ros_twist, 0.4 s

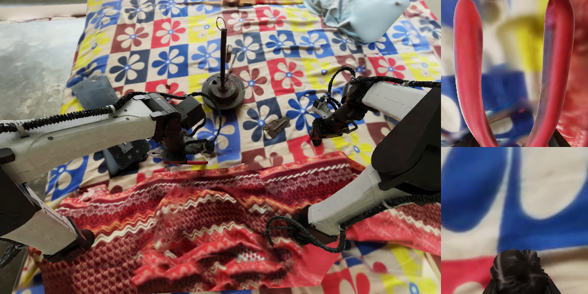R 317 -467 19, -1 2 -100, 11 -99 -2, 36. L 248 46 45, -2 3 -100, -100 4 3, 56. Camera 60 -72 577, 37 -3 -93, -4 -100 2

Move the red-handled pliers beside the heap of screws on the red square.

right_twist: {linear: {x: 0.000, y: 0.000, z: 0.000}, angular: {x: 0.00, y: 0.00, z: 0.00}}
right_gripper: {position: 0.029}
left_twist: {linear: {x: 0.000, y: -0.002, z: 0.001}, angular: {x: -0.01, y: -0.01, z: 0.00}}
left_gripper: {position: 0.040}
